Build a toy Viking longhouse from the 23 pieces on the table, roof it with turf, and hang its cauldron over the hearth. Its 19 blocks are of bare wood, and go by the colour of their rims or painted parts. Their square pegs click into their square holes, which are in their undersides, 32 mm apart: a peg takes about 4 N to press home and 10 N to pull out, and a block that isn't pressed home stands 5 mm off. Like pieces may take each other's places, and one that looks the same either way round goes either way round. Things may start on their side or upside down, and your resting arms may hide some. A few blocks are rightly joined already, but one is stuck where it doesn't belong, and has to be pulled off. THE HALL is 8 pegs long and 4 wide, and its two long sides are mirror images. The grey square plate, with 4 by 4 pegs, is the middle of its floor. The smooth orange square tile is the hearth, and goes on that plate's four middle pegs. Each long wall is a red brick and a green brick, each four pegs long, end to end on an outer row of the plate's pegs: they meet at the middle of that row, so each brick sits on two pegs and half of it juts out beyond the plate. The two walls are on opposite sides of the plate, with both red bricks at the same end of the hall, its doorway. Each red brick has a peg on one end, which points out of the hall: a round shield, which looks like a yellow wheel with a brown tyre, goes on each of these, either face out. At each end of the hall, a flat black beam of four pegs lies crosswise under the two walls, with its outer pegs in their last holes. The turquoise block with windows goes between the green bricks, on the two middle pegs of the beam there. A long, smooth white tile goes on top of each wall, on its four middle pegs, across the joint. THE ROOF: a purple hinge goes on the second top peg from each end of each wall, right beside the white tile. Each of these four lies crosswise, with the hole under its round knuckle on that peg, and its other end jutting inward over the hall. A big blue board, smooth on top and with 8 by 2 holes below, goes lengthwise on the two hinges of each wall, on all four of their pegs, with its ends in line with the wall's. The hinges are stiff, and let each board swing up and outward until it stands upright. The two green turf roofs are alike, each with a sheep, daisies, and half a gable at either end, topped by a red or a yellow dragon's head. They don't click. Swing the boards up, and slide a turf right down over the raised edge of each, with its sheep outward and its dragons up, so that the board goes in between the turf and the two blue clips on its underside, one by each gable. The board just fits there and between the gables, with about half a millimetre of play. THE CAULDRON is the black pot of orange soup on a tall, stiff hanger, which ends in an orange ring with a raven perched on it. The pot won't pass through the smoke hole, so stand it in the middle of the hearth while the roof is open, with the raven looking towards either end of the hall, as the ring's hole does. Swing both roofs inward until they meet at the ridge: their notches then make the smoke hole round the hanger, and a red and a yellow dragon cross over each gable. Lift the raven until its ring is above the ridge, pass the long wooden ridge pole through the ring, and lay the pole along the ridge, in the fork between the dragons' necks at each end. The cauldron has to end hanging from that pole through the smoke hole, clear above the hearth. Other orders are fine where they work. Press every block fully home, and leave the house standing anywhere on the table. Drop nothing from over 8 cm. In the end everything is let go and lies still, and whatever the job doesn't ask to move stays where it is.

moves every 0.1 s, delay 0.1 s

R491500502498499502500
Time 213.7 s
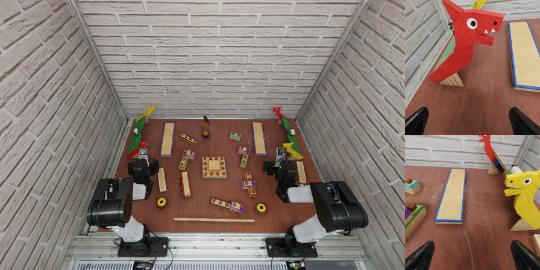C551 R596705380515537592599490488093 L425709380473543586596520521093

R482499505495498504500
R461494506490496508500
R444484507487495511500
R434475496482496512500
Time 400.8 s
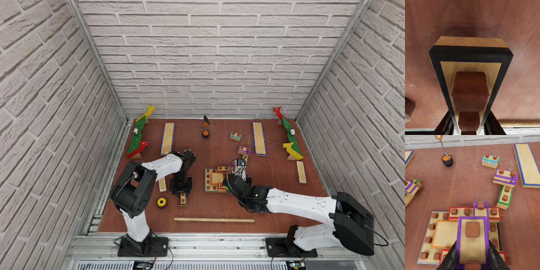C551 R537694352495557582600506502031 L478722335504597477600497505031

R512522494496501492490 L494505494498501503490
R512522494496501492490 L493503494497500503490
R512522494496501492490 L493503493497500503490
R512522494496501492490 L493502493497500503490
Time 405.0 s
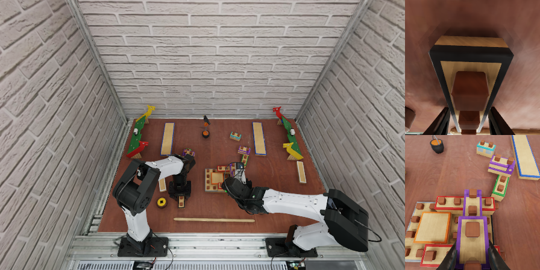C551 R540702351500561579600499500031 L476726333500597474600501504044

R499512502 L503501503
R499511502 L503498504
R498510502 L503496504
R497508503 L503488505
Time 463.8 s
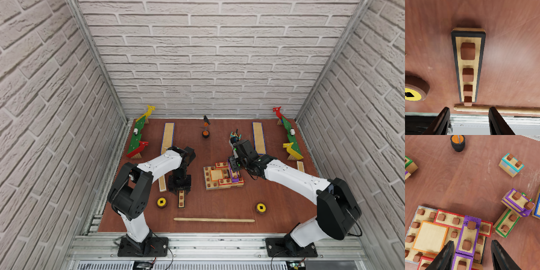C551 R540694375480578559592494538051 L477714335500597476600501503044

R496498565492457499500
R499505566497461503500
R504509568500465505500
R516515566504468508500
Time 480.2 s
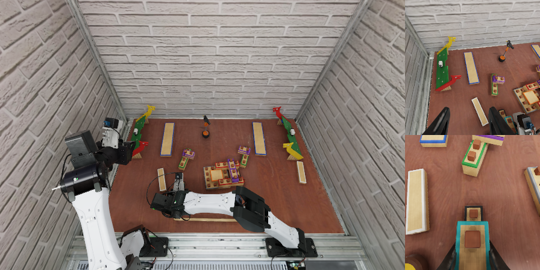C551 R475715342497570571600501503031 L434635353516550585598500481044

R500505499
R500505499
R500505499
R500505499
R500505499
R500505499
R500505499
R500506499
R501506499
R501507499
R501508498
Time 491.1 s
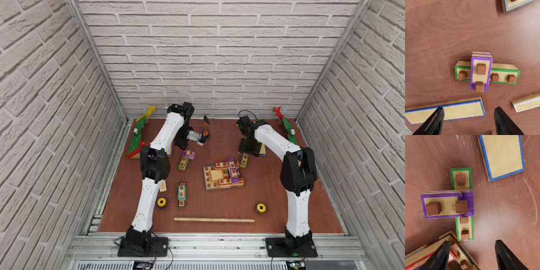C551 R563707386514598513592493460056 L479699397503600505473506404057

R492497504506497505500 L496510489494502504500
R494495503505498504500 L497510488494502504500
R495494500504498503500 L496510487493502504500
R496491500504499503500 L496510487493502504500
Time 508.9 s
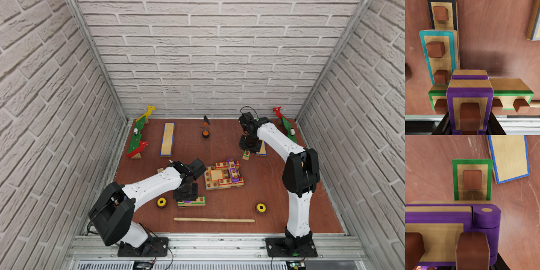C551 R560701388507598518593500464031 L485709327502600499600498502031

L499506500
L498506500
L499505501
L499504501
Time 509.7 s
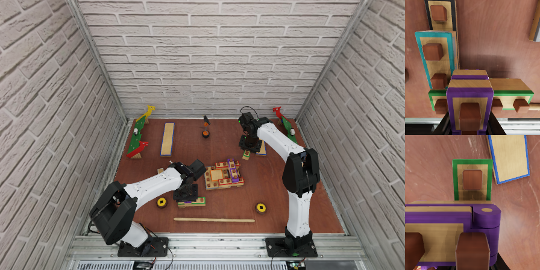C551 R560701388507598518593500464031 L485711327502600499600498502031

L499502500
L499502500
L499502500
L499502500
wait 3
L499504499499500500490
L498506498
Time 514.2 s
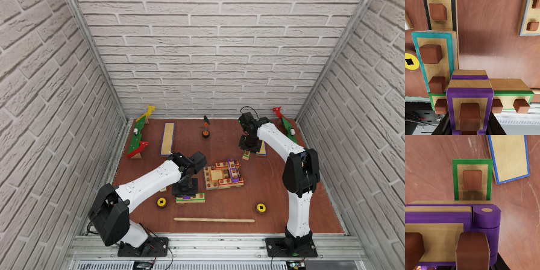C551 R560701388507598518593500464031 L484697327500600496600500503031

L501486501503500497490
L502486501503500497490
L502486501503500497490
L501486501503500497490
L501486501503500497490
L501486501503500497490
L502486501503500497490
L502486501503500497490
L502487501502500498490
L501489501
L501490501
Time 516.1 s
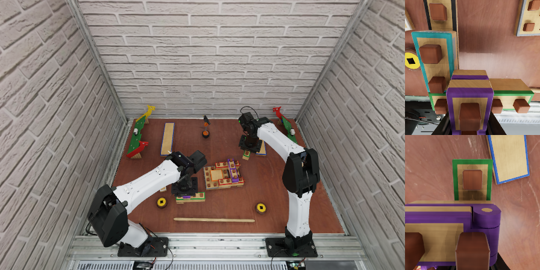C551 R560701388507598518593500464031 L485695327501600498600499504031

L482477524514478499490
L472471534519468499490
L469466539521463499490
L470465541521462499490
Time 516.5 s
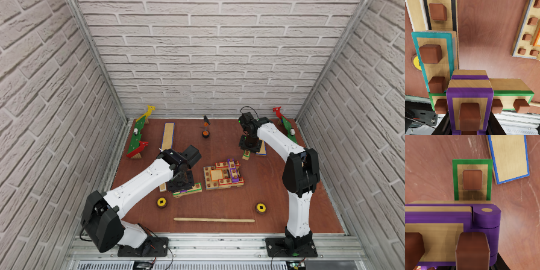C551 R560701388507598518593500464031 L479689333502600510597496525031

L494477537512477500490
L515489532504492501490
L542509526493511502490
L560525519485524502490
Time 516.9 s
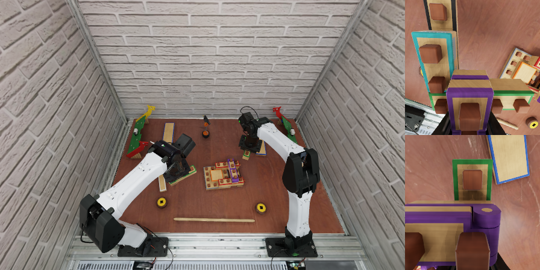C551 R560701388507598518593500464031 L477681344499598521589491545031

L564535511483530501490
L560538503482531499490
L542534497487523498490
L529530496491517497490
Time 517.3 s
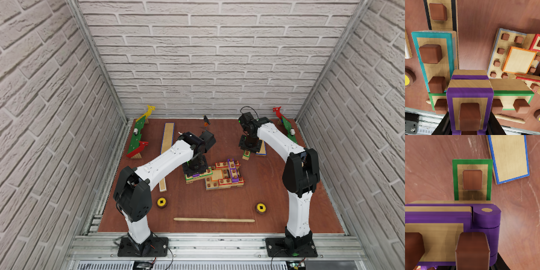C551 R560701388507598518593500464031 L495692349499600505597500523031

L516523496495510497490
L510520498497506497490
L506519497497504499490
L505518496497504499490
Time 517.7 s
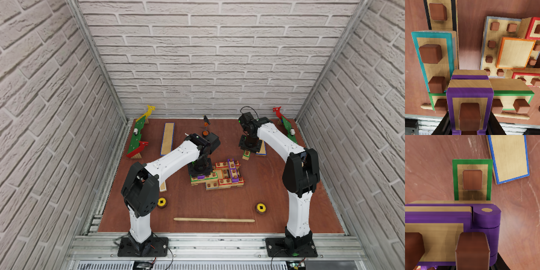C551 R560701388507598518593500464031 L500696349502600502599498514031

L505515497497503499490
L505513497497503500490
L504511497497502500490
L504511497497502500490
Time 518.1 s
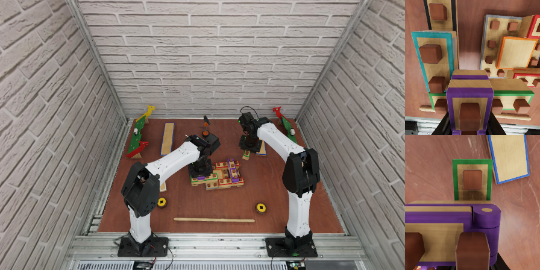C551 R560701388507598518593500464031 L500698349502600501599498514031

L504511497497502500490
L504511497498502500490
L504511497498502500490
L504511497497502500490
L503511496497502500490
L503511496497502500490
L503511496497502500490
L503511496497502500490
L503511496497502500490
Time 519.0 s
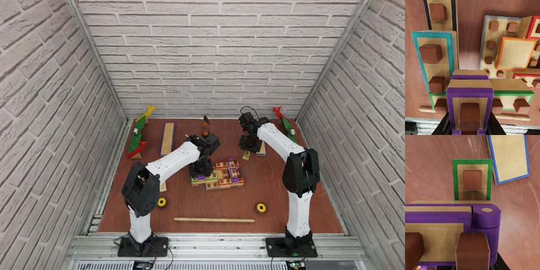C551 R560701388507598518593500464031 L500698349502600502599497514031

L502509496497502500490
L502507497
L502503498
hold
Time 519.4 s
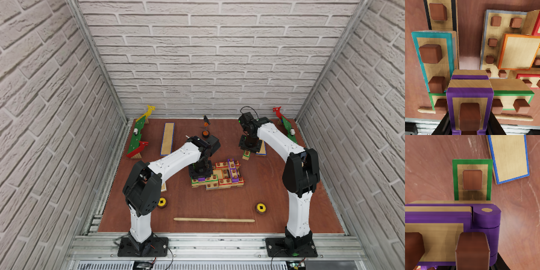C551 R560701388507598518593500464031 L500700349502600499599498513031

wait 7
L500502500
L500504500
L501506499
L501507499500501501490
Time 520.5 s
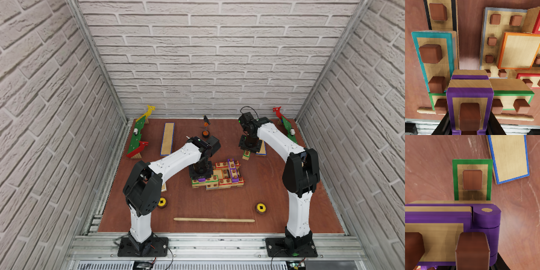C551 R560701388507598518593500464031 L501701348502600499599498512031

L502507500
L502507501
L501507502
L501508502
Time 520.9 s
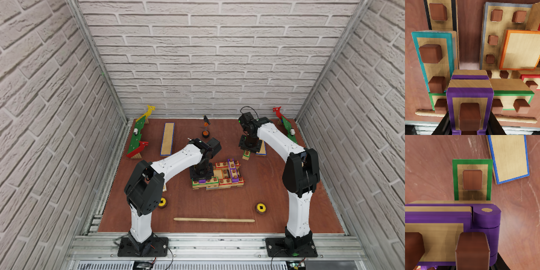C551 R560701388507598518593500464031 L501704348502600498599499511031

L501508502
L501507501
L501506501
L502506502
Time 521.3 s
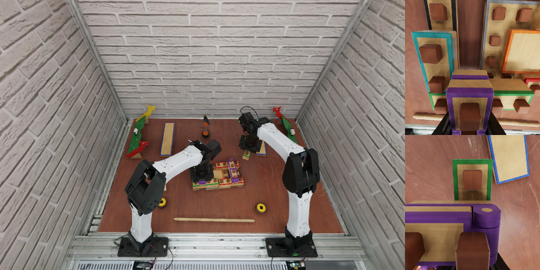C551 R560701388507598518593500464031 L501706347502600498599499511031

L501506502
L501506503
L500504502
L500502502
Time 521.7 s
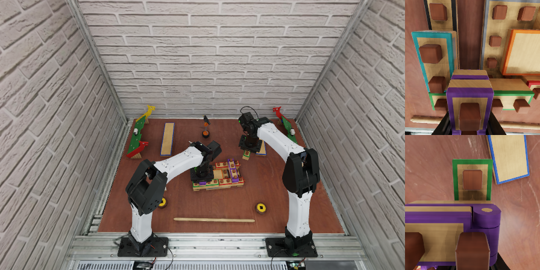C551 R560701388507598518593500464031 L502708347502600498599499510031

L500500502
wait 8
L500499502
L500500502
L500499503
L500499503
L500499503
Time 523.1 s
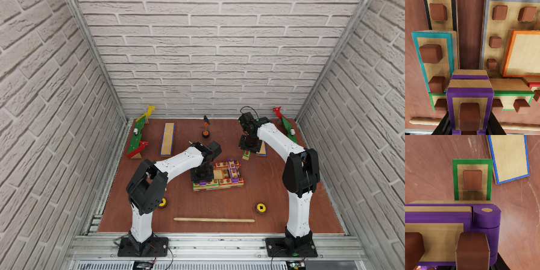C551 R560701388507598518593500464031 L502709348502600498599499510031

L500498503
L500498503
L500498503
L500498503
L500498503
L500498503
L500498503
L500498502
L501498502
L501498502
L501498502
L501498502
L501498501
L501498501
L501498502
L500499502
L500499501
L501499501
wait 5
L500499501501499500490
hold
hold
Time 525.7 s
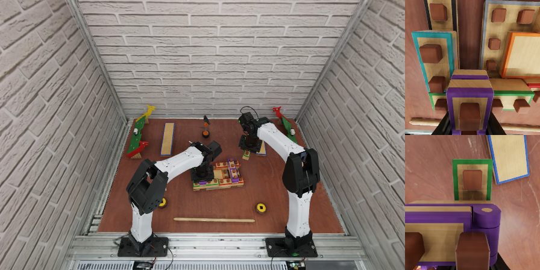C551 R560701388507598518593500464031 L502709348501600499599499511031

hold
hold
hold
hold
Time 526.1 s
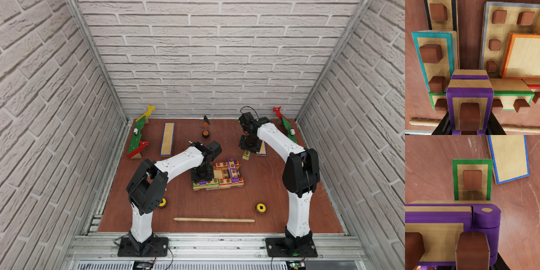C551 R560701388507598518593500464031 L502709348501600499599499511031

L500500500
L500501500
L500503500
L500504500
L500505501
L500506501
L500507500
L500507500
L500508500
L500507500
L500507500
L500506500
L499506500
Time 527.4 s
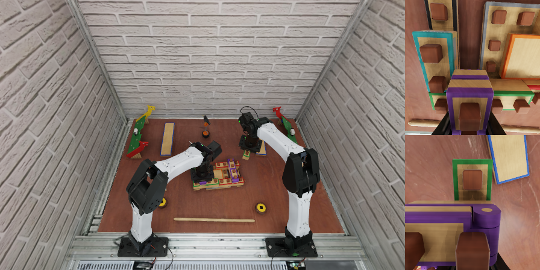C551 R560701388507598518593500464031 L502709348502600499599498511031

L500506500
L500505500
L500505500
L499505500
L499505500
L499505499
L500505499
L500505499
L500504500
L500504500
L500505500
L500506500
L499508500
L498510499
L494515496498500503490
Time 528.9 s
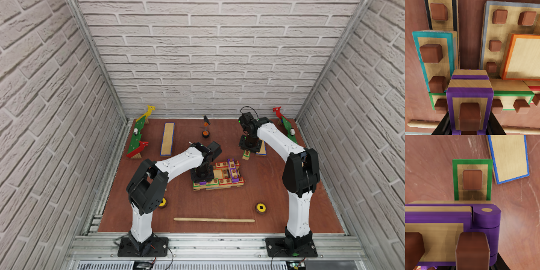C551 R560701388507598518593500464031 L502710348502600500599498511031

L491517493496500506490
L484521488494500510490
L476528483491501514490
L469534479489500517490
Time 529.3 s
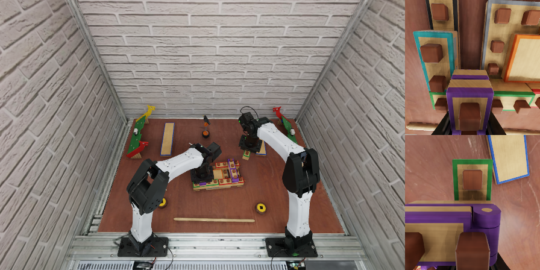C551 R560701388507598518593500464031 L502711348501600500599499511031

L463539475487501521490
L461539473486501522490
L458539471485501523490
L459539471485501523490
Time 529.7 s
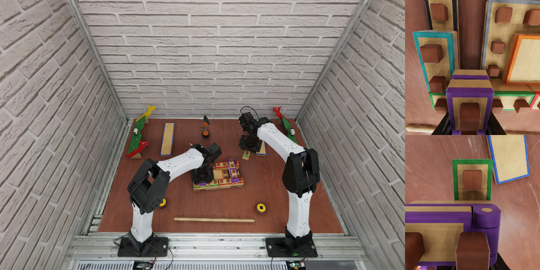C551 R560701388507598518593500464031 L502712348501600499599499511031

L459539471485501523490
L459539471485501523490
L459539471486501522490
L462536473487501521490
L466533475488501519490
L474525481491501514490
L480519486493500510490
L488512491496500506490
L496505495498500502490
L498502497499500501490
L501499499500500499490
L501500499500500499515
L500500499500500499515
L500500500500500499514
L500500498
L500500498
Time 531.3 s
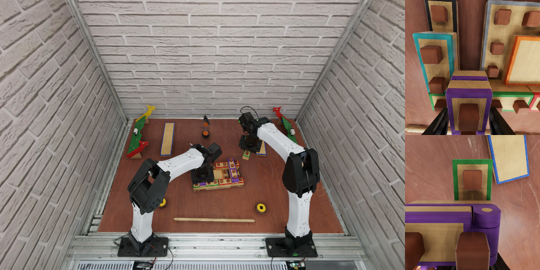C551 R560701388507598518593500464031 L502712349501600500599499511045

L501500498
L500500498
L500500498
L500500498
L501500498
L501500498
L500500498
L500500498
L500500498
R493495504500493500490 L501496498
R485490507500487500490 L501493498
R468477511500471500490 L500482498
R451471514499456500490 L500471498
R437472505498442498490 L489461503
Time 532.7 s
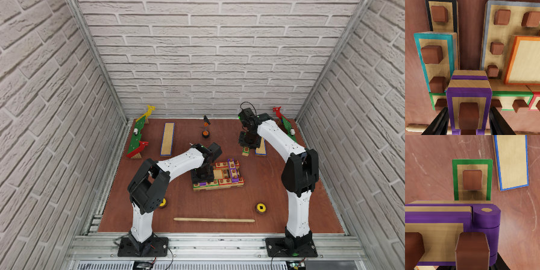C551 R557694392505597523597501476031 L502711349501600500599499511045

R433475494496435497490 L478456507499499500500
R438488480494431495490 L454462513498497501500
R442498473494430494490 L438469517498497501500
R447519465493429492490 L425484515498498502512
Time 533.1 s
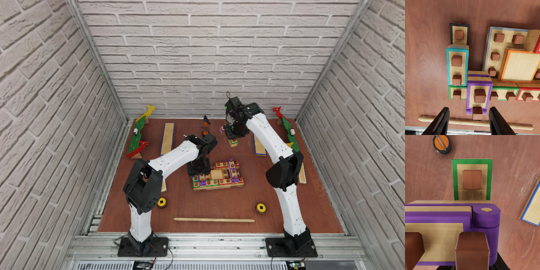C551 R536681395491596528594499535031 L495702355502600502599498516045

R447533463492428492490 L422495512498499502512
R445543462492427494490 L421507503497501502507
R444549464493427496490 L422512500498501501500
R450548467494435499490 L430516497500502501500
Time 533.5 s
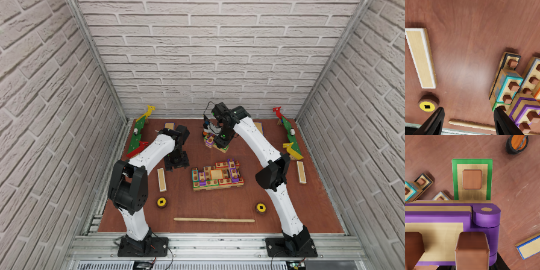C551 R521687385486598515551494586031 L469701361500600500597500525057

R456545470495442501490 L439516496502503500500
R468540478496458503490 L460517497502505500500
R477538486496471503490 L476517499503505499500
R485530492497483504490 L491514501503506499500
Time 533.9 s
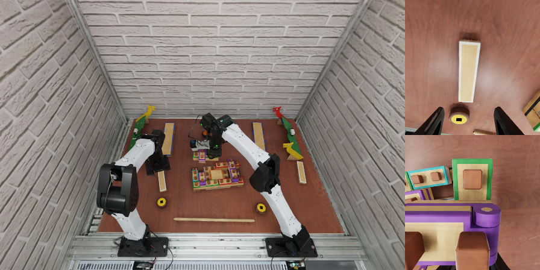C551 R511698377485599503501497600031 L449708359499600498596501529057

R487515497499490505490 L498512501502505499500
R487506497499494506490 L500507501502504499500
R488497497499496506490 L500505500
R489497495498497505490 L500503498
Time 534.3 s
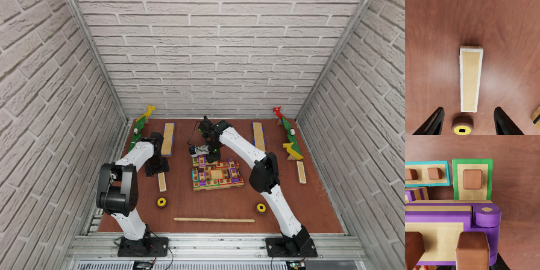C551 R510705377485599501493498600031 L448712360500600500597500525057

R491497493497497505490 L500501497
R491497493497497505490 L500501497
R491497493497497505490 L500501496
R491497493497497505490 L500501495
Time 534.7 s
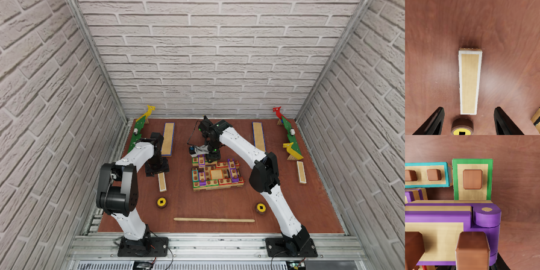C551 R510705378485599501492497600031 L448712360500600502597500525057

R491497493497497505490 L500501495
R492497494498498504490 L500501495
R494497495498498503490 L500501495
R494497495498498503490 L500501495
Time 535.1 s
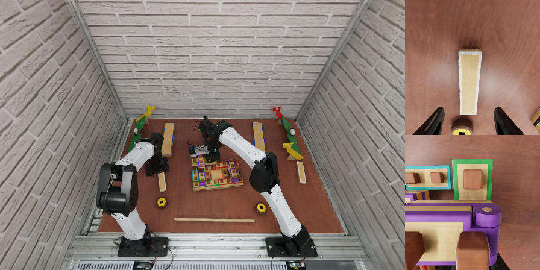C551 R509705377483599500491498600031 L448712361500600502597500525057

R494497495498498503490 L500501495
R494498495498499503490 L500501495
R495497495498499503490 L500500496
R495497495498499503490 L500499497
R495498495498499503490 L500499497
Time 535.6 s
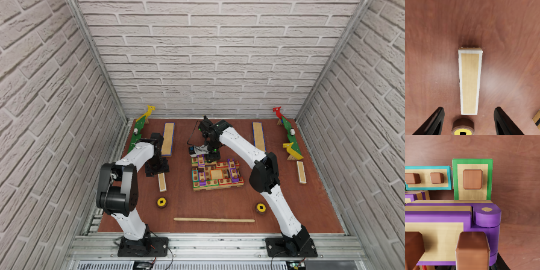C551 R509705377483599500491498600031 L448713360500600501597500524057

R495498495498499502490 L500499497
R495498495498499502490 L500499497
R495498495498499502490 L500499497
R495498495498499502490 L500499497
R495497495498499502490 L501499497
R495498495 L501499497
R496498496 L501499498
R497500496
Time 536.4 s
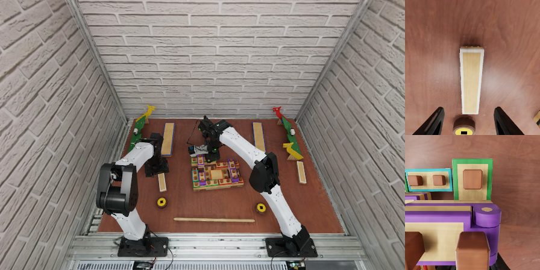C551 R508704377482598500491498600031 L448713360500600500597500524057

R498500497
R498500497
R497500497
R497501497 L501505500
R497502496 L501511500
R497504496 L502522501
R497506495 L502530504
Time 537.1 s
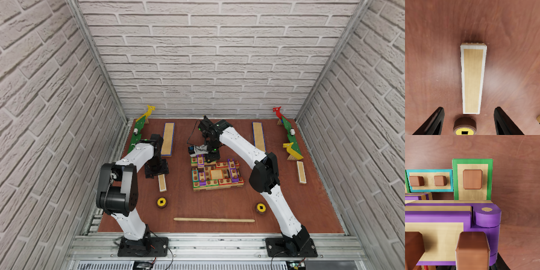C551 R508704377482598500491498600031 L448714358499600499597501524057

R497507496 L502525506
R498507495 L503525508
R497504496500499502490 L503525509
R497503496 L503521508
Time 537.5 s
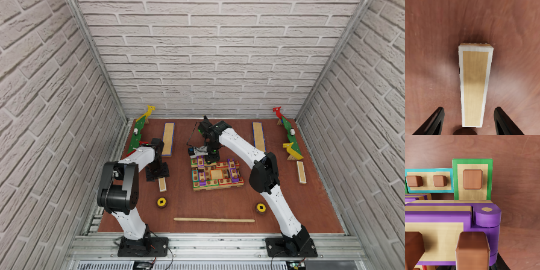C551 R508707376483598499490500600031 L448720357499600499597501524057

R496500497500499503490 L502518506
R495498498501499504490 L502513506
R496500497501499503490 L502510506
R497501497 L502510504
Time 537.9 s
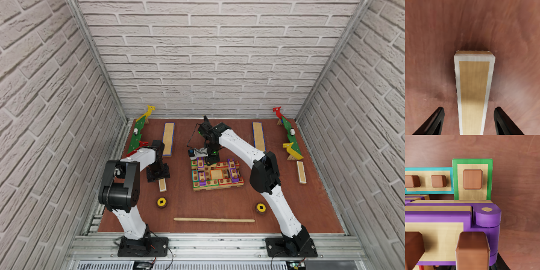C551 R508709375482598498490500600031 L448724358500600501597500524057

R497502498 L502509503
R497503498 L502508502
R498504497 L502508502
R497504497 L502508501
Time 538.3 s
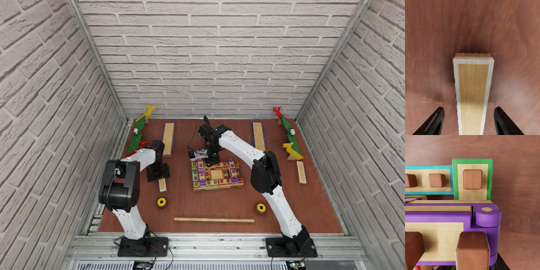C551 R508711375482598498490501600031 L448724359500600501597500524057

R497501498 L501508501
R497501498 L501508502
R498501498 L502508502
R499502498 L502508502
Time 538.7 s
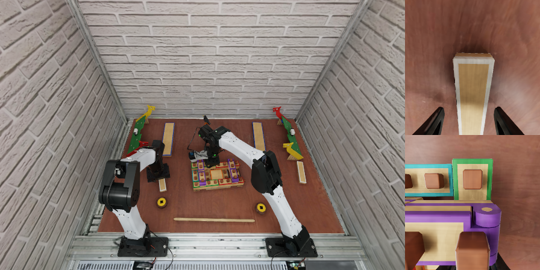C551 R508714375482598498490500600031 L448724359500600501597500524057

R499501498 L502508502
R498499498 L502508502
R499499498 L502508502
R499499498 L502508502
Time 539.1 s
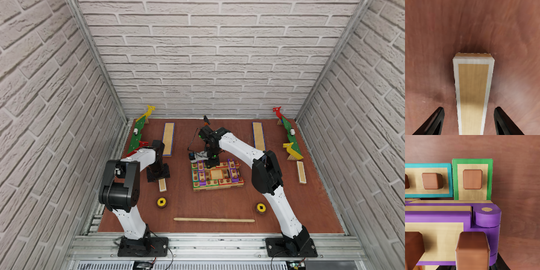C551 R508715375481598498490500600031 L448724359500600501597500524057

R500499497 L501507502
R500499497 L501503502
R500499497
R500498497
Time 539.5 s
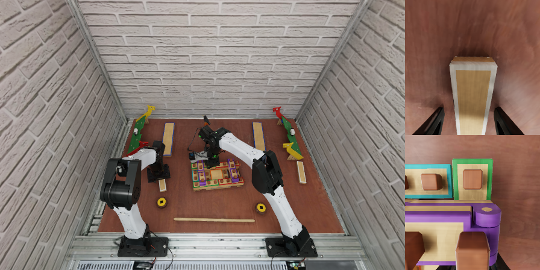C551 R508715375481598499490499600031 L448726359500600500597500524057

R500499497
R500499497
R500499497
R500498497
R500499497
R500499497
R500499497
R500499497
R500499497
R500499497
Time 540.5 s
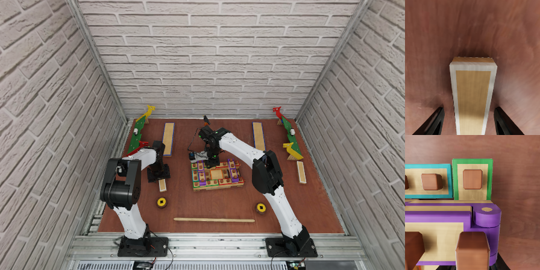C551 R508715375481598499490499600031 L448726359500600500597500524057

R500499498
R499498498
R499498499
hold
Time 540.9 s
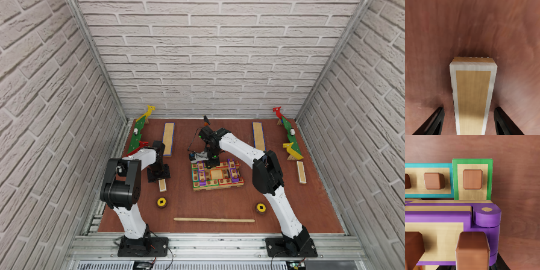C551 R508715374481598499490499599031 L448726359500600500597500524057

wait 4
R500498500 L500500501500500500460
R500497501 L500500500500500500460
R501497501 L500500500500500500461
R501496502 L499501498499500500470
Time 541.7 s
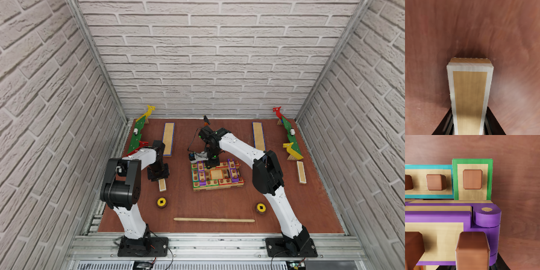C551 R508715374480598499489499599031 L448726359500600501597500524031

R500496502 L499501498499500500470
R500496502 L499501498499500500470
R500496503
R500496503
R500496503
R500496503
R500496503
R500497503
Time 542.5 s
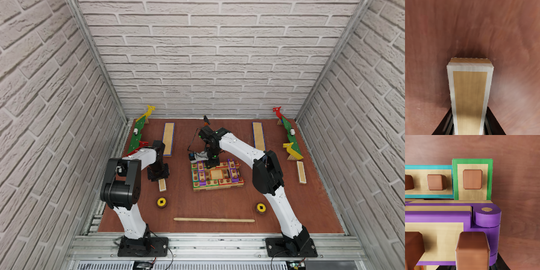C551 R508714374480598499489499599031 L448726359500600501597500524031

R500499502
R501501502
R501501502
R501501502
R501501502
R501501502
R501501502
R501501502
R500501502
R500501502
R500501502
R501501502
R500501502
R500501502
R501501502
R501501502
R501501502
R500501502
R501501502
R501501502
R501501502
R501501502
R501501502
R501501502
R501501502
R501502502 L500498499
R501502502 L500495499
R501503501 L500487499
R502505501 L500480499
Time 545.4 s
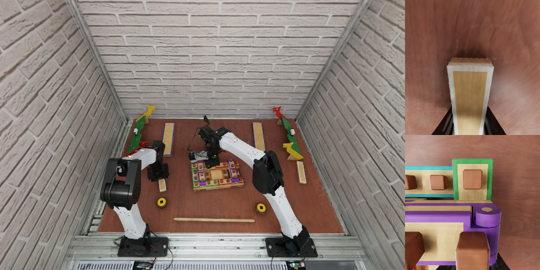C551 R508713374480598499489499599031 L448726359500600500597500524031

R502505501 L500473502
R502505501 L501469507504499500490
R502505500 L501468511506499499490
R502505500 L501471511507499499490
